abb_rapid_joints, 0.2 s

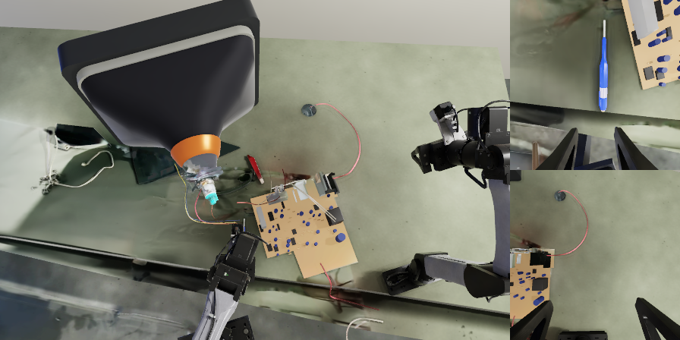R joints -13 77 99 -84 -5 -12, 279 -354 314, 48 -1 -88, 1 -100 1, 92. L joints -38 63 45 -57 -5 -18, 179 195 100, 25 -7 -97, -33 -94 -2, 42. Camera 59 178 1156, 33 -10 -94, -29 -96 0
T_ROB_R: MoveAbsJ [-12.7,76.7,99.1,-83.6,-5.1,-12.1], vmax, fine, tool0;
T_ROB_R: g_MoveTo 92.0;
T_ROB_L: MoveAbsJ [-38.5,63.3,44.6,-56.7,-5.1,-18.3], vmax, fine, tool0;
T_ROB_L: g_MoveTo 42.1;

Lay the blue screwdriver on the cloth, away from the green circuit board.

T_ROB_L: MoveAbsJ [-39.0,67.4,40.8,-44.4,-5.9,-19.2], vmax, fine, tool0;
T_ROB_L: g_MoveTo 41.9;
